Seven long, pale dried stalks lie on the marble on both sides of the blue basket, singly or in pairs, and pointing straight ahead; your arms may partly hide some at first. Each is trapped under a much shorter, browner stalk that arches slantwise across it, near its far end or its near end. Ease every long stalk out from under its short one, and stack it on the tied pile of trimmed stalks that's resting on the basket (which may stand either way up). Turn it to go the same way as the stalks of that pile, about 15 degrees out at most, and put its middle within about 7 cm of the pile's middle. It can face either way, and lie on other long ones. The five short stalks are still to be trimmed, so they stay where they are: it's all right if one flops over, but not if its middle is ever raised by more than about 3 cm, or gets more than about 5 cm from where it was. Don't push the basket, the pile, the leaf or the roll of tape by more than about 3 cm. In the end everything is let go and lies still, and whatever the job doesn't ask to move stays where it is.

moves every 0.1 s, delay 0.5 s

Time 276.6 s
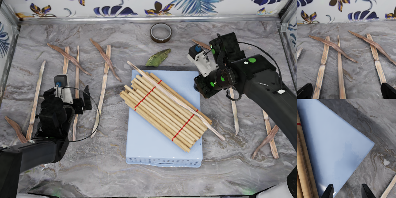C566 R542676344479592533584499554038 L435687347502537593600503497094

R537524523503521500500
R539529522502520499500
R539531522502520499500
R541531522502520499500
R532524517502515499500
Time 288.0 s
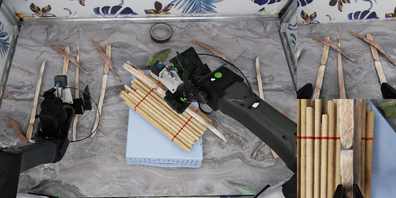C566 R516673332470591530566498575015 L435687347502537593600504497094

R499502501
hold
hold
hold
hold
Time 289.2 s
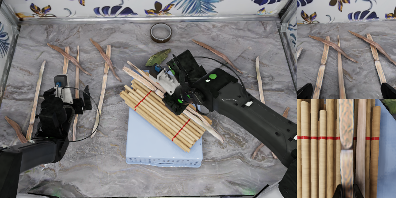C566 R515677331471591528566498575021 L435687347502537593600504497094

R509478501
R522475502500503500500
R535472503501505501500
R545474503502507501500
R533478499502504501500
R532491495500505501507
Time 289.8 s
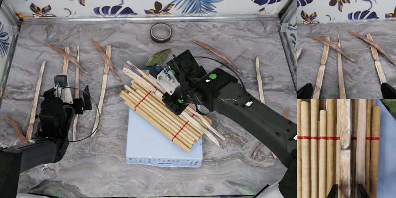C566 R515677331471592528566498575026 L435687347502537593600504497094

R534502495499506501507
R541508496499508501505
R533501500501507501500
R529499503503507502500
R529502505504508503500
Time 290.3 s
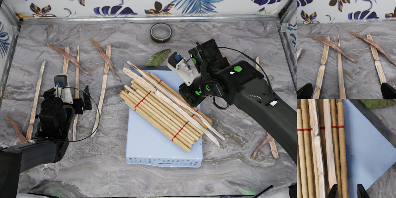C566 R528669335473591533573497568028 L435687347502537593600504497094

R536508504504510503500
R530504505504509502500
R527503506505509503507
R527504508506510503507
R534509507505512502500
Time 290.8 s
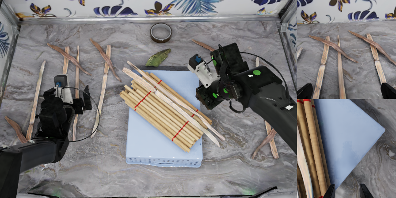C566 R542674335479592532581498558033 L435687347502537593600504497094

R528505506505510502500
R528504508506510502500
R530504509506511502500
R538507509506514502500
R529504508505511502500
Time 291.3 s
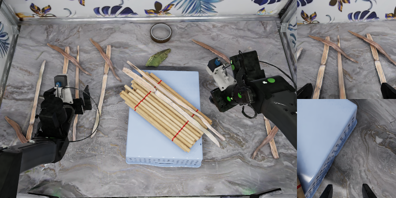C566 R556681335484592536589498545040 L435687347502537593600504497094

R528504508505511502500
R531504509505511501500
R538508509505513501500
R530507507504510501500
R530509507503509501500
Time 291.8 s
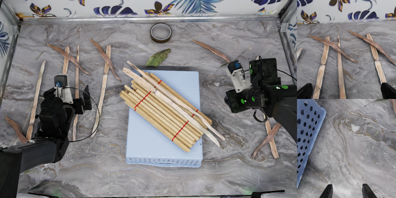C566 R570687337490591539595498530040 L435687347502537593600504497094

R532510508503509501500
R540512508502510501500
R530510506502507501500
R527511507502505501500
R524512507503503501500
